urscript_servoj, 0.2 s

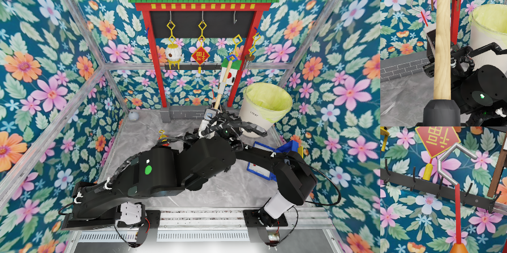R joints 37 99 64 60 28 -29, 453 -65 365, 93 12 35, 2 -96 29, 18. L joints -79 87 119 -64 -54 -28, 200 0 463, 89 -33 -32, -35 -94 1, 24. Camera -46 62 799, 62 0 -78, 0 -100 0
servoj([0.6406, 1.7354, 1.1129, 1.0532, 0.4819, -0.5047]) # right
rq_move(205) # right
servoj([-1.3830, 1.5263, 2.0813, -1.1088, -0.9463, -0.4840]) # left
rq_move(188) # left

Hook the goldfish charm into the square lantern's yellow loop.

servoj([0.6341, 1.7452, 1.1180, 1.0578, 0.4831, -0.5042]) # right
rq_move(255) # right
servoj([-1.3835, 1.5193, 2.0762, -1.1052, -0.9520, -0.4838]) # left
rq_move(255) # left
